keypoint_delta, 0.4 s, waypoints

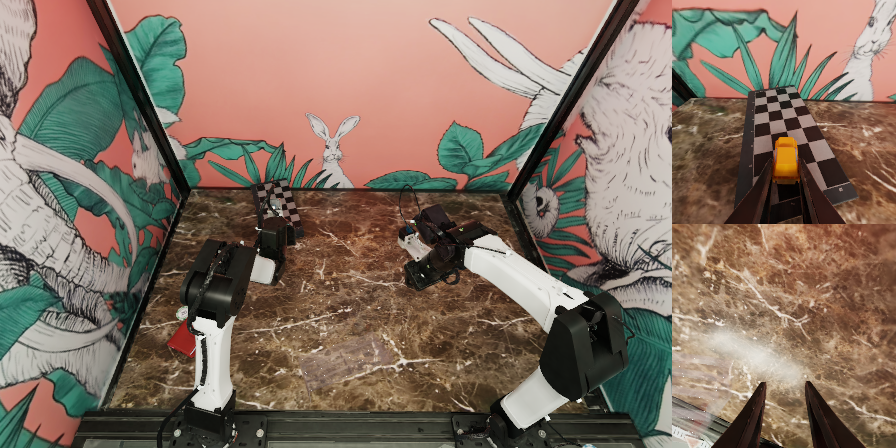R 210 745 435, -17 96 20, 89 6 46, 41. L -163 804 671, -9 32 94, 100 2 9, 25. Camera 878, 1 77 64, 100 -2 0

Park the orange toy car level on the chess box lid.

R503499491491494505470490521 L495504511489489503500491502
